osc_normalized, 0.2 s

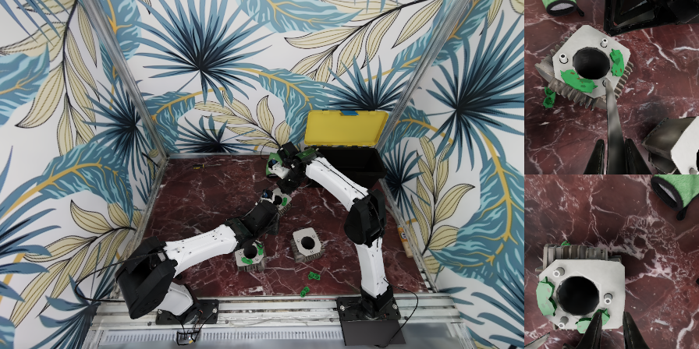R 410 -44 138, 19 18 -97, 69 -73 1, 19. L 282 12 137, 60 -43 -68, -34 -90 27, 17. Camera -102 69 880, 62 -2 -78, -2 -100 1

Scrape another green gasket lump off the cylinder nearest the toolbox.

[-0.005, 0.008, -0.005, 0.000, 0.000, 0.000, 0.58, 0.000, 0.000, 0.000, 0.000, 0.000, 0.000, 1.00]
